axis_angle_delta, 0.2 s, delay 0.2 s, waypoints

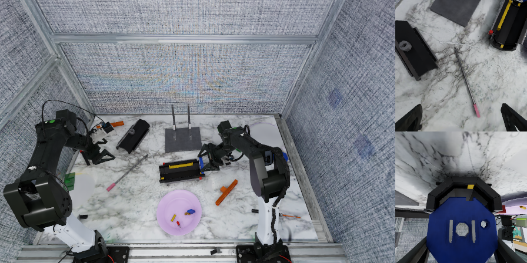R 361 -82 87, -11 70 -70, -99 -16 -1, 76. L 359 316 200, 31 -46 -83, -83 -56 0, 95. Camera -126 -51 887, 65 -1 -76, -1 -100 1

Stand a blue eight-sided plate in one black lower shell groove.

right position: -0.1 0.0 -1.2; rotation: -0.72 0.69 0.09 0.9; gripper: 7.3
left position: 0.0 0.0 0.0; rotation: -0.10 0.99 0.10 0.2; gripper: 9.5
